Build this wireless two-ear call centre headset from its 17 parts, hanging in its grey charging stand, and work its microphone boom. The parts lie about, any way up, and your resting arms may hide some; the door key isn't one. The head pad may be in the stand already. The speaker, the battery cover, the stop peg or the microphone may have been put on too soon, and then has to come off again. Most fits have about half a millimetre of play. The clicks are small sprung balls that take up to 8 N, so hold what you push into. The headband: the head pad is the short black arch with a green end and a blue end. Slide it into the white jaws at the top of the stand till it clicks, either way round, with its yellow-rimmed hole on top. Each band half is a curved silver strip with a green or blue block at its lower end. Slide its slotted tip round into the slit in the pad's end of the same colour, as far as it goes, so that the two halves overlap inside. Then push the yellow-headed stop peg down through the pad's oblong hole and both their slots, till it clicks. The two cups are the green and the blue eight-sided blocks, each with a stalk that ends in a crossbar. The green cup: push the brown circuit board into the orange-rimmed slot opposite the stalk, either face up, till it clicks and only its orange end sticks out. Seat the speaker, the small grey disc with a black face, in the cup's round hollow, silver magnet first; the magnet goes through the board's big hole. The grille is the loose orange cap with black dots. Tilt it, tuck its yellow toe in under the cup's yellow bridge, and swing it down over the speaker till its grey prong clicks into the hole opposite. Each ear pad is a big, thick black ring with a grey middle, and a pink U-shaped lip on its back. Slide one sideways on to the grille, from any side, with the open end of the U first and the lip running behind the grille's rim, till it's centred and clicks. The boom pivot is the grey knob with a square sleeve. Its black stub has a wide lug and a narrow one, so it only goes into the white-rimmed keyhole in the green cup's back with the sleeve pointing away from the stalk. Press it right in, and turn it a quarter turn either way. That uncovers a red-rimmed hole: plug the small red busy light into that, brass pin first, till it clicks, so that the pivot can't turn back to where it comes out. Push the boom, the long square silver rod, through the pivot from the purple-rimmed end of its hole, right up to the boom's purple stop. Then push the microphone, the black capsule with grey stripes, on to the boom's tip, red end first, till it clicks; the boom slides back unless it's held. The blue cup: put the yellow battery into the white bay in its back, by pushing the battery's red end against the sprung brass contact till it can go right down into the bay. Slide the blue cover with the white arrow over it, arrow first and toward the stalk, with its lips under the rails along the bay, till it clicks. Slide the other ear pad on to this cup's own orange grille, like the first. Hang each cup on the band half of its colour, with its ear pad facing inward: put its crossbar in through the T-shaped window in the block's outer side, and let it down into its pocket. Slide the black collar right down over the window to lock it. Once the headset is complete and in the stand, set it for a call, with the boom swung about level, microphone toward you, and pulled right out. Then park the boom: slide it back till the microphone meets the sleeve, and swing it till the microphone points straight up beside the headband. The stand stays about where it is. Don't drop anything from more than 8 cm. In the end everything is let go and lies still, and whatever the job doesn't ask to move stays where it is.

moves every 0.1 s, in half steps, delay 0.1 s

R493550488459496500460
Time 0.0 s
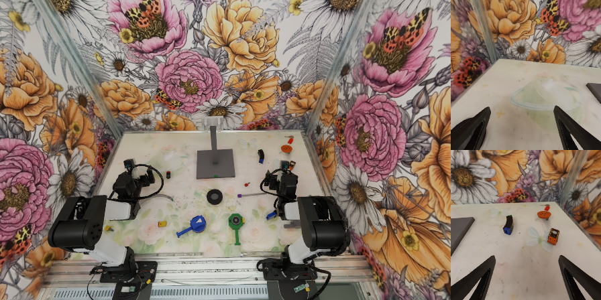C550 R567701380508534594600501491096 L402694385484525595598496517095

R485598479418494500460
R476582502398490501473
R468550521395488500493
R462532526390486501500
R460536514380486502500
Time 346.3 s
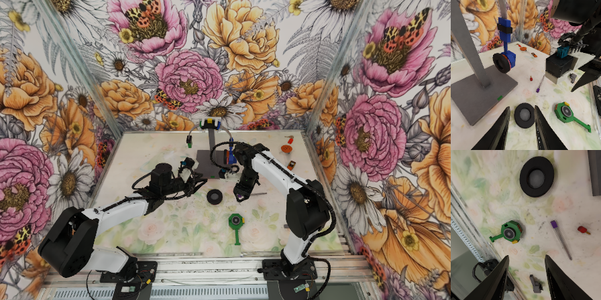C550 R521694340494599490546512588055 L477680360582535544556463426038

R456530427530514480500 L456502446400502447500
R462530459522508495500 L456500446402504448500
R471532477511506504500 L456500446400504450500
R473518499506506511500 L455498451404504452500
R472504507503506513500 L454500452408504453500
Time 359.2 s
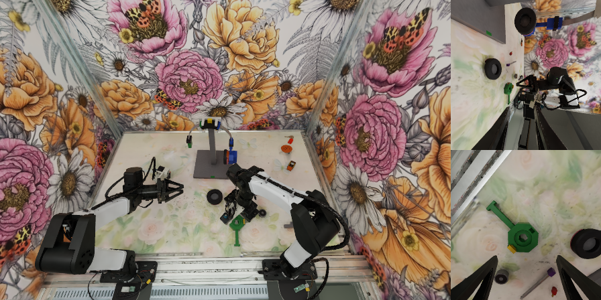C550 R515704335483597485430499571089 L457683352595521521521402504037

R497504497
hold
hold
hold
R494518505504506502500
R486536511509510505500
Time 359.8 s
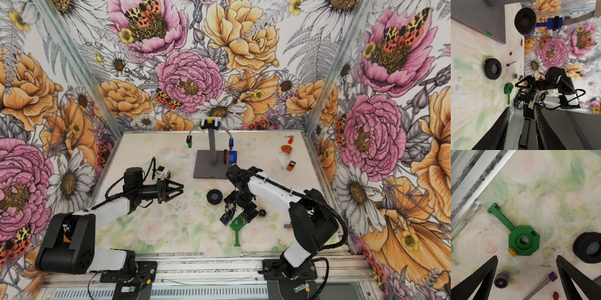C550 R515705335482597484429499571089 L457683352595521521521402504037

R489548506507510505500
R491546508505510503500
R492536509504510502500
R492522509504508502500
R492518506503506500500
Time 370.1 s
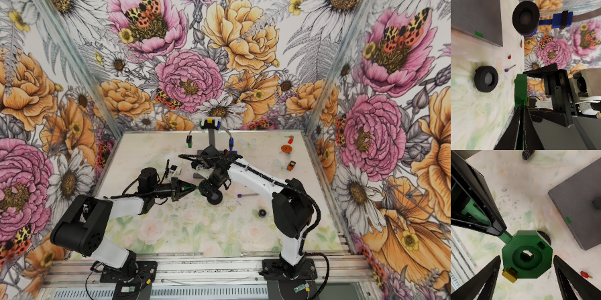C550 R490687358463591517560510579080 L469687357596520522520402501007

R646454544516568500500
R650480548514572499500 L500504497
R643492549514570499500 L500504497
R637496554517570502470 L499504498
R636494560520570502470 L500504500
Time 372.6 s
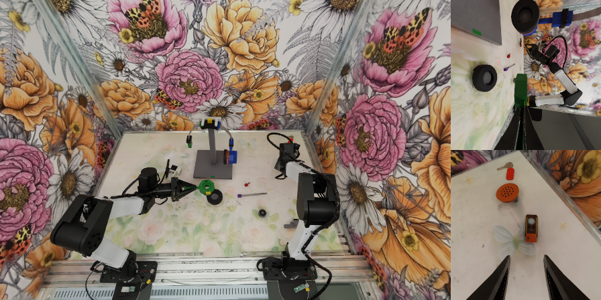C550 R582707392534577554584500446051 L469687356596520521520402502007

R513502500503508500500
R510504497
R505506496
R502504499
hold
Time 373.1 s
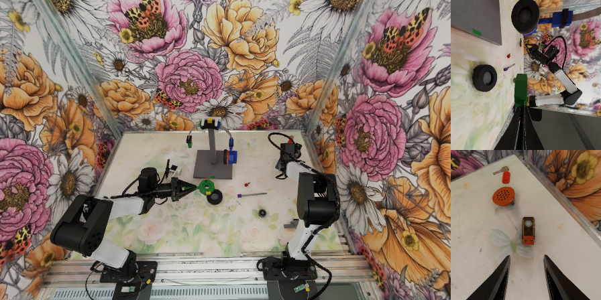C550 R583708392536576554582501443051 L469687356596520521520402502007

hold
hold
hold
R509516514502500499500
R514528527506500498500
R517530530506500498500
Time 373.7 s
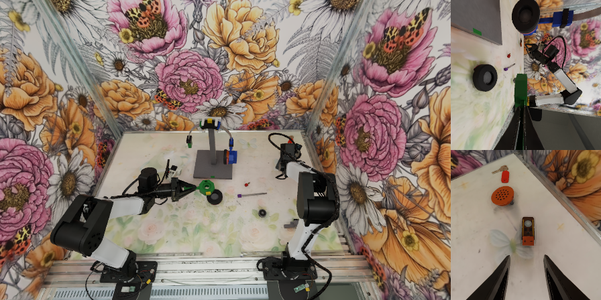C550 R585712394537576553582501442051 L469687356596520521520402502007

R513526526
R509516524506498498500
R506514521
R504516515
R503508513502496499500
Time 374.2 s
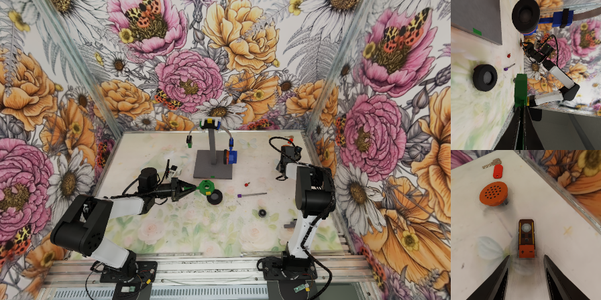C550 R587717396538575554581502441051 L469687356596520521520402502007

R500508510499496498500
R501510507
R501512507
R501510507499496498500
R501506507
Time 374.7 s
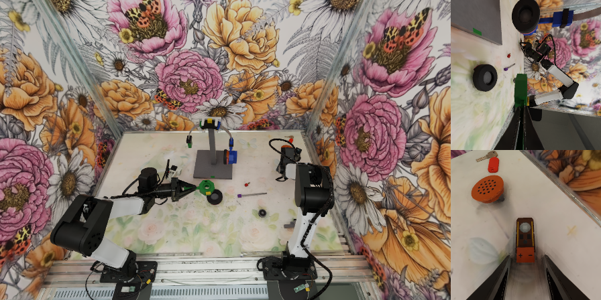C550 R587720396538576553580501441051 L469687356596520521520402502007

R498502507
R498500507
R497500505
R498500504
R498500504
R498500504
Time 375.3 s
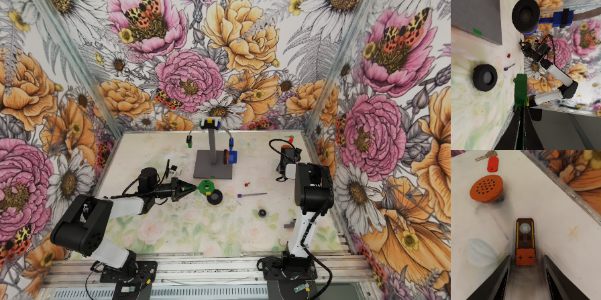C550 R588720396538576553581501441051 L469687356596520521520402502007

R498500504
hold
hold
hold
R498500501498500501460
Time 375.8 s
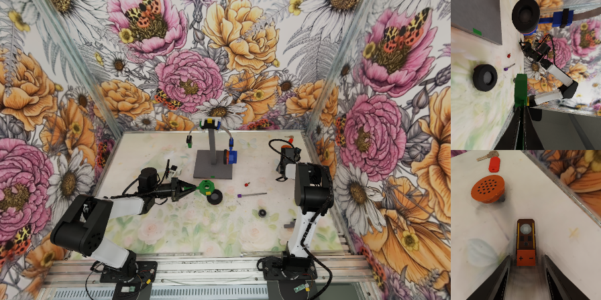C550 R588720397538575553581500442051 L469687356596520521520402502007

R497500500498500501460
R499500498498500501468
R497500497498500501477
R497500497498500501477
R499500498498500501477
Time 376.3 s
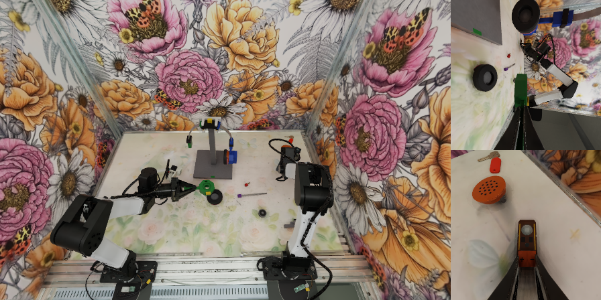C550 R587720397538576553581500442024 L469687356596520521520402502007

R499500498
hold
hold
hold
R490486485488490502490
R481470474478482502490
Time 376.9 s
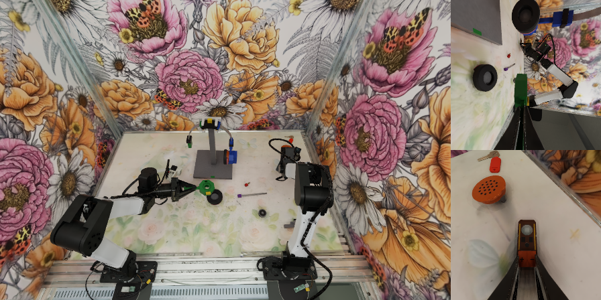C550 R587720397537577552582499443024 L469687356596520521520402502007

R455456464470454501490
R432444457466432502490
R415444456468412502490
R406444460473402504490
R398452457478394508490
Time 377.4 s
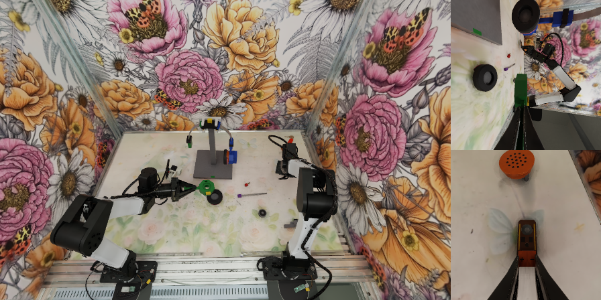C550 R579713390517588545597494476024 L469687356596520521520402502007

R391456454482390509490
R387456453487388513490
R387452455494388515490
R387448455501388520490
R385446454506388523490
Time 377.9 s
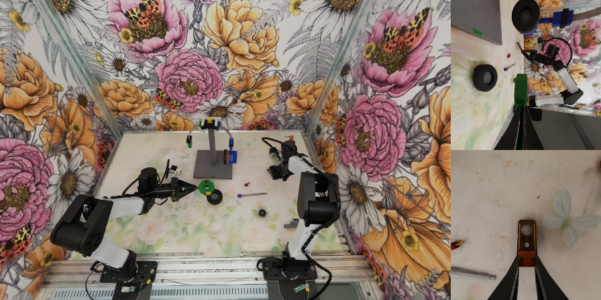C550 R563709383483593532592503539024 L469687356596520521520402502007

R384444452513390528490
R380444450516390533490
R379446449520392538490
R379446449524394542490
R378452447529398549490
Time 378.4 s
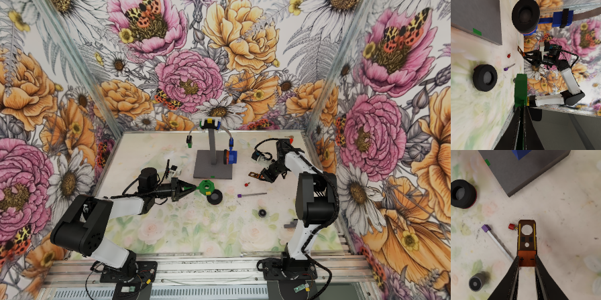C550 R544702377451586516549511587024 L469687356596520521520402502007

R378460444530402553490
R379466443531410557490
R379464446532418559490
R392470456526438551490
R404476464518454545490
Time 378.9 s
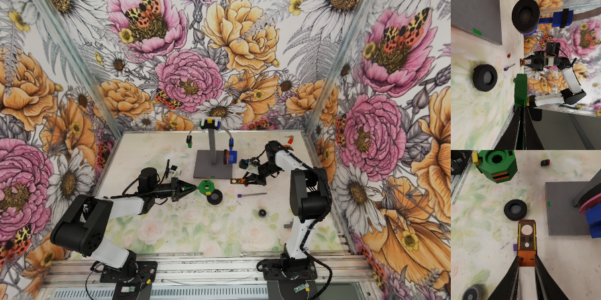C550 R522700370426566494495503600024 L469687356596520521520402502007

R422478468510470531490
R435480470505482519490
R455482480504490512490
R473486486502496509490
R488486489499500508490
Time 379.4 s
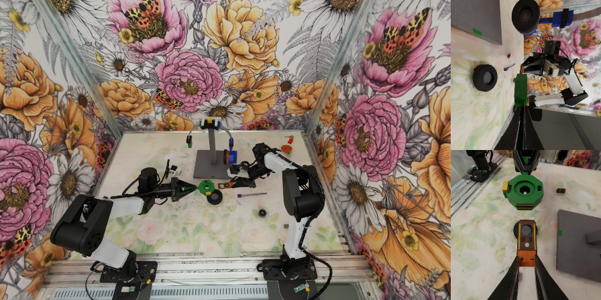C550 R511699367421560487481497598024 L469687356596520521520402502007

R493486488498500507490
R493486488498500507490
R493486488498500507490
R494486489499500506490
R495486494
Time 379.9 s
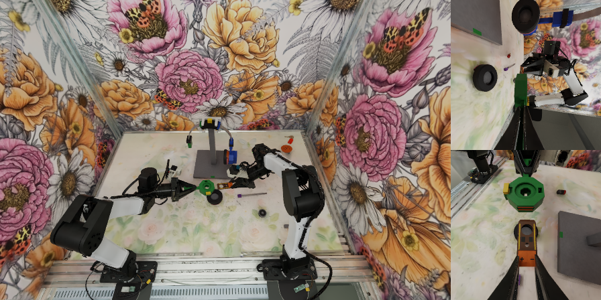C550 R511699366420558486481498598024 L469687356596520521520402502007

R496490498
R496496498
hold
hold
hold
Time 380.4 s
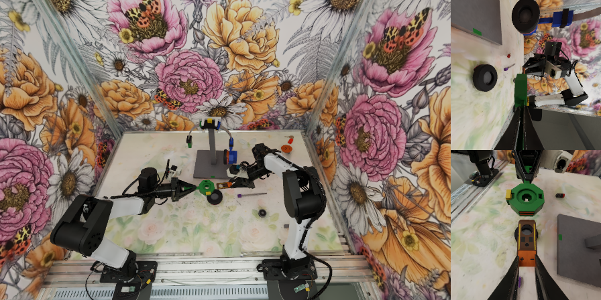C550 R510697366419557486481497598024 L469687356596520521520402502007

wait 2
R500500500497500500490
R497498500
R496498498
R494498499497500503490
R494496499
R494496499
R494498499
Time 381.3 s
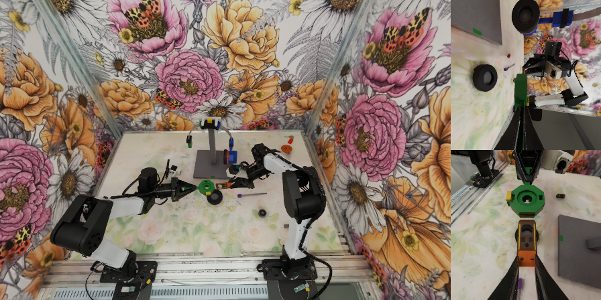C550 R509697365419556486481498598024 L469687356596520521520402502007

R493498498
R494498499
hold
hold
hold
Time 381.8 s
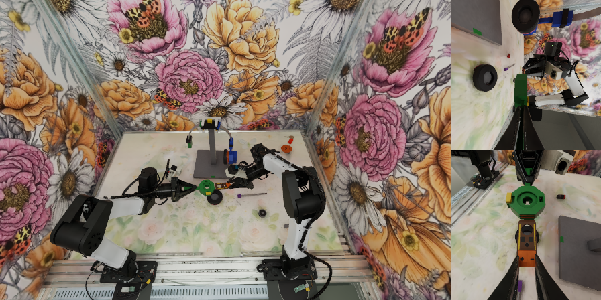C550 R509697365419556486481498598024 L469687356596520521520402502007

hold
R497498500
R496498501
R496498501
R496498501
R496498501
R496498501
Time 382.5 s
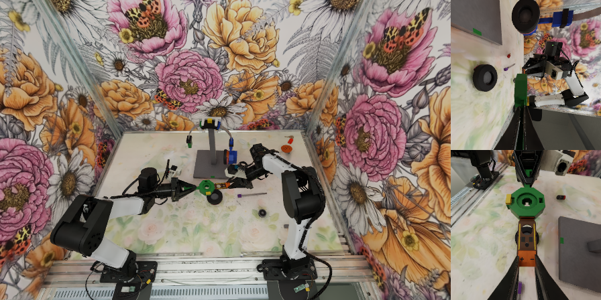C550 R508697365418556485481498598024 L469687356596520521520402502007

R496498501500500503490
R496498501
R493498501
R493500501
R492500499500498500490
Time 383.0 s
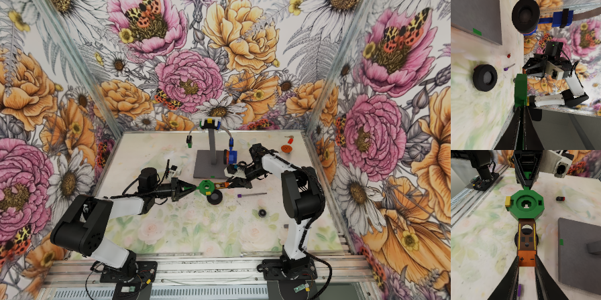C550 R507696365418555485481498598024 L469687356596520521520402502007

R493500501
R493500501
R493500501
R496500501
hold
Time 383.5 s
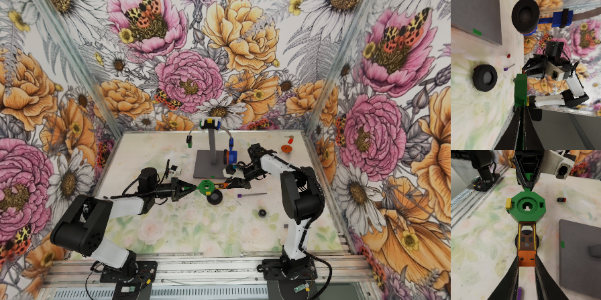C550 R505696365418555485480498598024 L469687356596520521520402502007

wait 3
R496500501
R493498503502502499490
R490498503
R488498502
R487496500
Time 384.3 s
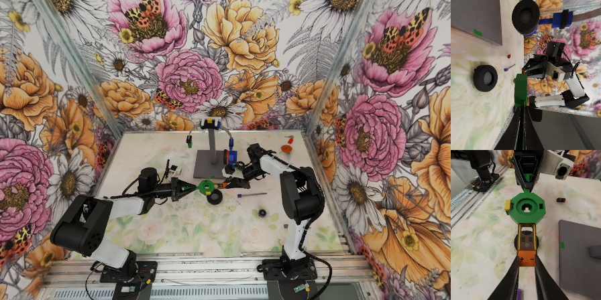C550 R504696365418555485481498598024 L469687356596520521520402502007

R487496500503502497490
R487496497
R488496494
R493498498
hold
